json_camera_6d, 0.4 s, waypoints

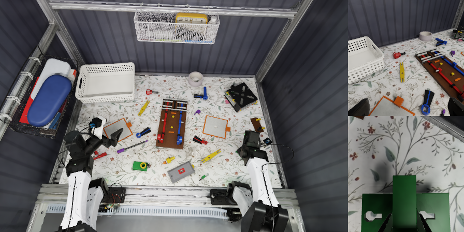R 379 198 939, 41 21 89, 53 74 -42, 26. L -282 45 861, 50 -61 62, 85 46 -24, 92. Camera 981, 2 -48 -88
{"right": {"position": [0.379, 0.198, 0.939], "rotation": [0.745, -0.640, -0.188, 0.530, 0.739, -0.415], "gripper": 0.026}, "left": {"position": [-0.282, 0.045, 0.861], "rotation": [0.141, -0.646, -0.751, 0.854, 0.463, -0.237], "gripper": 0.092}}

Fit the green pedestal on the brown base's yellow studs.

{"right": {"position": [0.305, 0.137, 0.934], "rotation": [0.414, -0.908, -0.068, 0.881, 0.418, -0.220], "gripper": 0.000}, "left": {"position": [-0.282, 0.045, 0.861], "rotation": [0.140, -0.647, -0.749, 0.854, 0.461, -0.239], "gripper": 0.092}}
